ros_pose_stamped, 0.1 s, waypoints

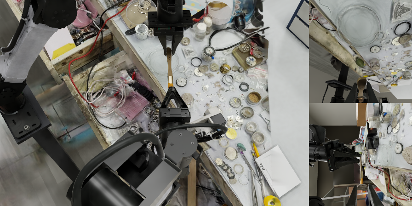R 325 -23 112, 56 82 -10, -7 -7 -99, 16. L 388 79 115, -19 -32 -93, 86 -51 0, 13. Camera 83 -305 823, 25 36 -90, 83 -56 0
right_pose: {position: {x: 0.3250, y: -0.0233, z: 0.1116}, orientation: {x: -0.708, y: 0.223, z: -0.191, w: 0.643}}
right_gripper: {position: 0.0161}
left_pose: {position: {x: 0.3883, y: 0.0787, z: 0.1154}, orientation: {x: 0.852, y: 0.486, z: -0.168, w: 0.094}}
left_gripper: {position: 0.0131}

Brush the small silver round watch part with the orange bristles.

right_pose: {position: {x: 0.3259, y: -0.0231, z: 0.1125}, orientation: {x: -0.707, y: 0.222, z: -0.195, w: 0.643}}
right_gripper: {position: 0.0112}
left_pose: {position: {x: 0.3859, y: 0.0788, z: 0.1142}, orientation: {x: 0.852, y: 0.487, z: -0.171, w: 0.090}}
left_gripper: {position: 0.0073}
